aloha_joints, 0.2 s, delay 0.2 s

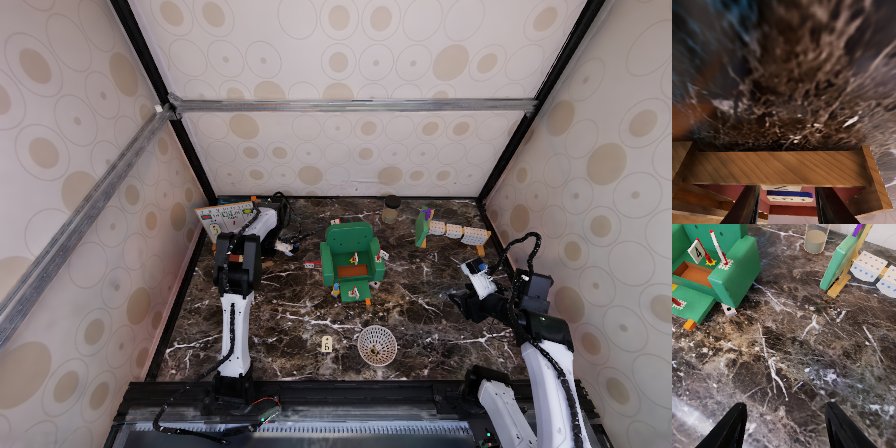R joints -17 42 41 -50 -30 -33, 222 -281 177, 66 34 -67, 47 -88 1, 55. L joints -7 135 108 -65 -24 78, 448 325 23, 0 41 -91, -100 -9 -4, 41. Camera -123 63 884, 64 -1 -77, -1 -100 1
[-0.121, 2.362, 1.886, -1.143, -0.421, 1.365, 0.43, -0.290, 0.732, 0.716, -0.873, -0.517, -0.579, 0.58]

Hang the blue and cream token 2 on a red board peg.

[-0.113, 2.365, 1.880, -1.119, -0.414, 1.365, 0.44, -0.290, 0.732, 0.716, -0.873, -0.517, -0.579, 0.58]
